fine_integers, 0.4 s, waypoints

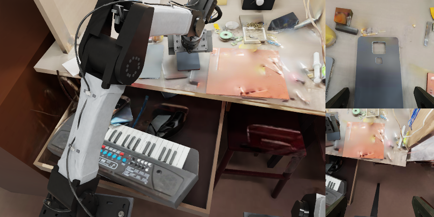R 271 -264 316, 49 3 -87, 5 -100 -1, 92. L 546 32 35, 60 8 -79, 14 -99 1, 92. Camera -85 -5 560, 57 14 -81, 14 -99 -8
27084,-26381,31610,-30212,-689,-7942,9220,54644,3240,3547,-29315,-2182,-9987,9220

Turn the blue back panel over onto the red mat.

27088,-26379,31617,-30211,-689,-7947,9220,53929,3602,1539,-29323,-2082,-9616,9220
